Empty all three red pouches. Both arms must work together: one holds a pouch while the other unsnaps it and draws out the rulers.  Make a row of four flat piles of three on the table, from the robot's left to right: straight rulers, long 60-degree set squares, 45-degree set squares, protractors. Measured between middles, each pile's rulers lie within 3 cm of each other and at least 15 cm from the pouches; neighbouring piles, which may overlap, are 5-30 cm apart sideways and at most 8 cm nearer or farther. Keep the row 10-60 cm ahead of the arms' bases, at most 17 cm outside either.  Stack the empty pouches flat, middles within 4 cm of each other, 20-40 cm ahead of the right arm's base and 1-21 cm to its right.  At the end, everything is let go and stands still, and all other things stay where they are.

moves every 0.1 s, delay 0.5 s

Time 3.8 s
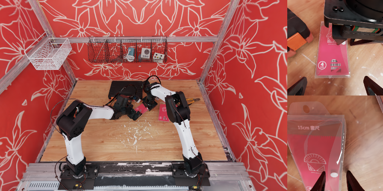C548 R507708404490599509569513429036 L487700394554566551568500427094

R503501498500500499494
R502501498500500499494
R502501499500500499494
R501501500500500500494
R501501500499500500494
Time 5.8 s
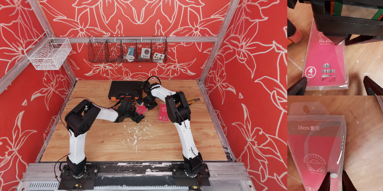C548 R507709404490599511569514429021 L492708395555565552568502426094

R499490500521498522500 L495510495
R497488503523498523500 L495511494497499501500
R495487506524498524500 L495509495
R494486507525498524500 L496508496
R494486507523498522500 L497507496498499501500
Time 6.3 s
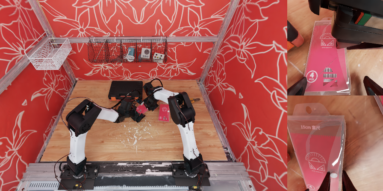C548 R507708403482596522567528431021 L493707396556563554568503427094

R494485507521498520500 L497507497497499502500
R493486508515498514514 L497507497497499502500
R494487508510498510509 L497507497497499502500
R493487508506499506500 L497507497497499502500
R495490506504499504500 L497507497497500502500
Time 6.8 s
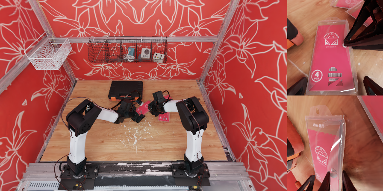C548 R509708401456576548553565446021 L493708396556562555568503427094

R495490506503499504500 L497506497497500502500
R495490506503499504500 L498506497
R496489505503499504500 L498505497
R497489504503499503500 L498505497
R500487501503499502500 L498505497
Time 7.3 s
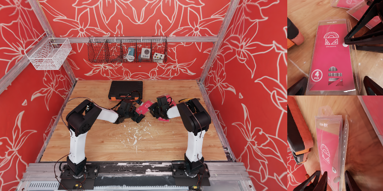C548 R509707401449566555546575453030 L493708396556562555569503427094

R503485498503499502500 L498505497
R507477494503499502500 L498502497
R511468491504500501500 L498499497
R518459487504499501500 L496493499
R524456483503499500500 L495487501
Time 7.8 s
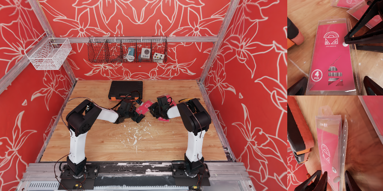C548 R509707401448566555545575453030 L493708396555562555569503427094

R524465482 L491486504
R521475482 L490484508
R511489485499497498500 L490484510
R505498488498497498500 L492484511503500498500
R501499492499497498500 L494484510505500498500
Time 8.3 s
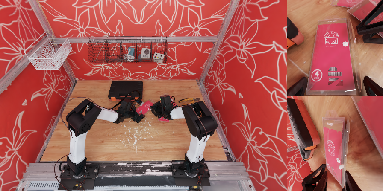C548 R514700398447563557543578454030 L492708396555564554569503427094

R500497495 L497482512507500498500
R500495497 L502477513509500496500
R500494497 L502477513509500496500
R500494498 L502477513509500496500
R500494499 L503477513509500496500
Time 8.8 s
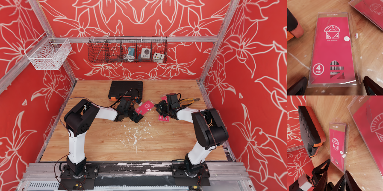C548 R520692394447563557542578454030 L489709394553569549568500427094

R500496500 L503478512509500496500
L504478511508501496500
L506478510508501496500
L507479509508501496500
L507482507506501496500
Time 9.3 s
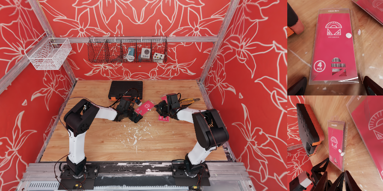C548 R520692393447563556544577455030 L488710394552570549569499427094

L506489505504501497500
L504495502
L503498501
hold
hold
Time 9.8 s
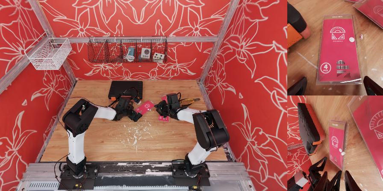C548 R520692393447563556545577455030 L488707397553567552569502428094

hold
L502503498
L502505497498500500500
L502510496
L501515495496499501500
L501518496496499501500
L500521495496499501500
L500521495496499501500
L500521495496499501500
L499519494496499501500
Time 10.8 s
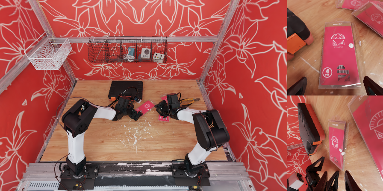C548 R520692393447563556545577455030 L489704398554564554569503428094

L499519494496499501500
L498519493495499502500
L498520493495499502500
L497519493495499502500
L497513495497499502500
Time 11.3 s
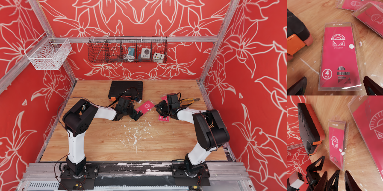C548 R520692393447563556545577455030 L489705398555563555569503428094

L498505498
hold
hold
L500501500500500500487
L500500500500500500487
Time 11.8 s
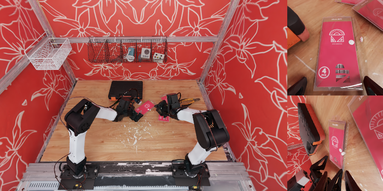C548 R520692393447563556545577455030 L489709397554565553569501428094

L500500500500500500493
hold
L500500500500500500488
L500500500500500500488
R500499500 L500500500500500500490
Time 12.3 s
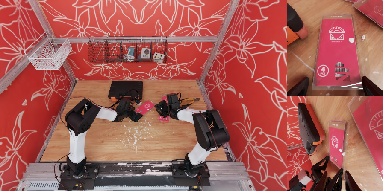C548 R520692393447563556545577455030 L489710397554566553569501428085

R500498500 L500499500500500500490
R499492501 L499493500500500500460
R499486500 L499487499499500500460
R491471500498499499500 L493472497498499499460
R484461499495498497500 L488457494497499498490
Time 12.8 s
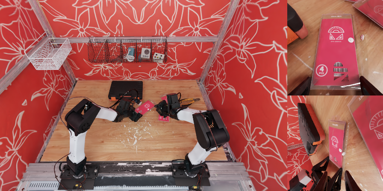C548 R520692393447563556545577455030 L489710396554566553569501428080

R474452499491497493500 L480440490497497497490
R467452494488496490500 L476428489497497495490
R466457489484497488500 L471426487496496494490
R469469488480498485500 L470430484494496494490
R473484488476499483500 L472435483492497494490
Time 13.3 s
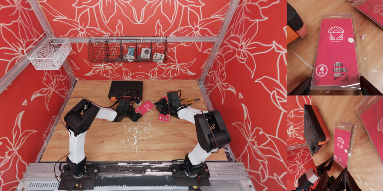C548 R519684395446561558544579457030 L488708395553567552570500428080

R475491488476499482500 L474436482492497494490
R480511490478500483500 L480448485494498495490
R484527493481501485500 L486461486495499496490
R490547496483502487500 L493476490496501497490
R491553501486502489500 L496484493498501497490
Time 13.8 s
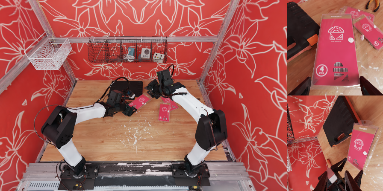C548 R501650400444563554549578461030 L479685391553567552574495433080

R494545502490501491500 L498483497500501497490
R495533502494501494500 L499480500502501496490
R498523500496501495500 L500479501503501496490
R498518499496501495500 L500478502504501496490
R498518498496500495500 L501479502504501496490
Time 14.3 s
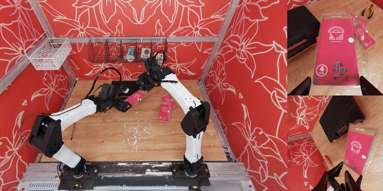C548 R491646401450575543557566452030 L472672387553569549576488436080

R498518498496500495500 L501484501503501497490
R499519498496500495500 L501492500
R499519498496500495500
R499517498496500496500 L500503500
R500513498497500497500 L500503500
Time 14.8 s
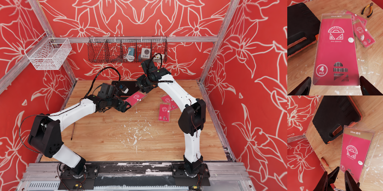C548 R490651402452578541559563449030 L472671387553569548576486436080

R501507498 L500502500
R501502499 L500502500
R501502499 L500502500
L500502501
L500502501
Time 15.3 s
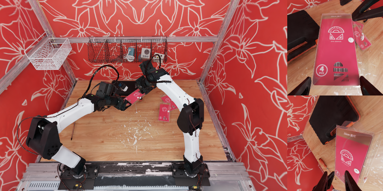C548 R489655402455581538561559447030 L472667387555567549575486435080

hold
hold
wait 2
R500498500
R500498500
R500501498
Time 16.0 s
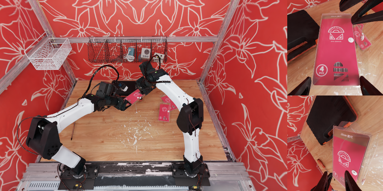C548 R489656402455581538561558447030 L472667387555567549575486435080

R501504497501501500500
R502506495
R503500494503502501500
R505490495505502503500
R506484495506502503500 L500498501
R507484495505501503500 L500497501
R508485496504501503500 L500497501
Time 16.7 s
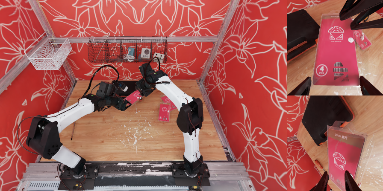C548 R490661401457583535562555445030 L472668387555567549575486435080

R506486497504501503500 L500498501
R505487499504501502500 L500498501
R503486500504501502500 L500498501
R503486501504501502500 L500498501
R503487502503501502500 L500498500
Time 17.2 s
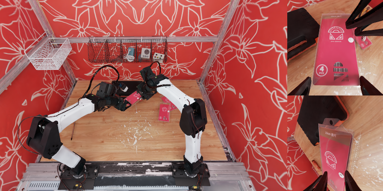C548 R492663397458583536562555445030 L472668387555568548575486435080

R503486502503501502500
R503486502503501502500
R502487501503500502500
R501489501503500502500
R501493502
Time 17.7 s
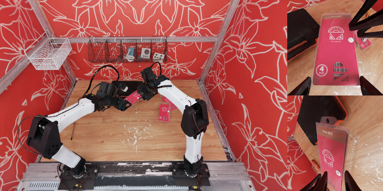C548 R492663396457583536562556445030 L472668387555568549575486435080

R500498502
R500501502
R500501501
hold
hold
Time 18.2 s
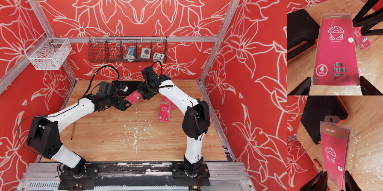C548 R493660396456581538561558446030 L472668387555567549575486435080

hold
hold
hold
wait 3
R498495501
R497489503
